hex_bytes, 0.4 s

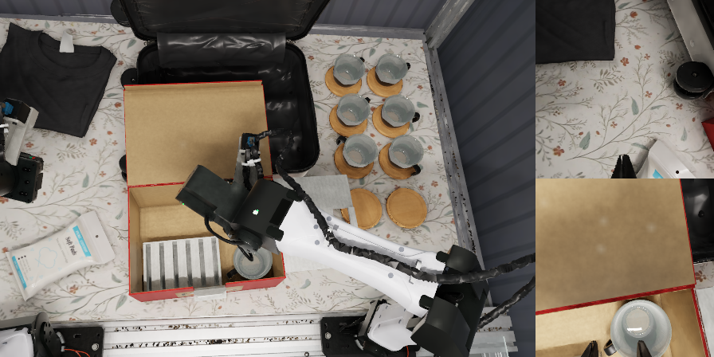R 39 724 251, 1 84 54, 100 3 -5, 27. L -311 704 278, 13 83 55, 98 -1 -22, 0. Camera 886, 11 93 36, 99 -12 0

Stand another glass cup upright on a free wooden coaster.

76E7957BA80180680DB58800800800800800800FFF
